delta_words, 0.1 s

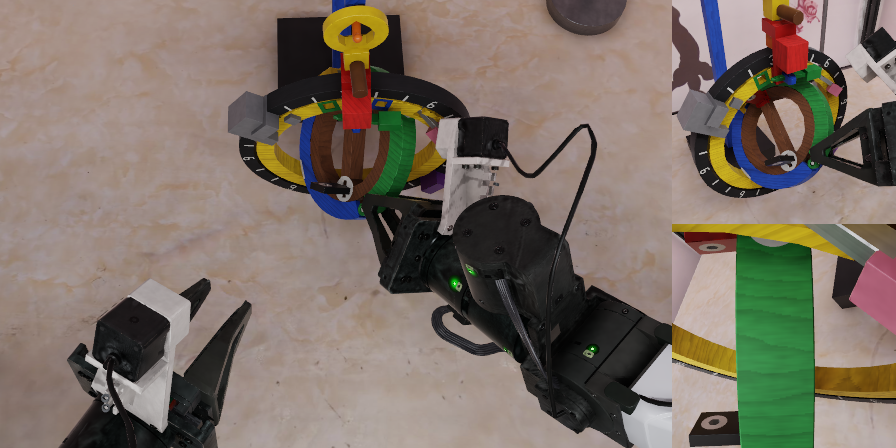R 43 645 284, -56 44 70, 77 60 23, 16. L -82 540 160, 50 16 85, 86 0 -50, 28. Camera 845, 0 92 39, 100 0 0

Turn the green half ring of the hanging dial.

R right 1 down 1 near 2 tipnear 1 close 16 L right 0 tipaway 0 open 1
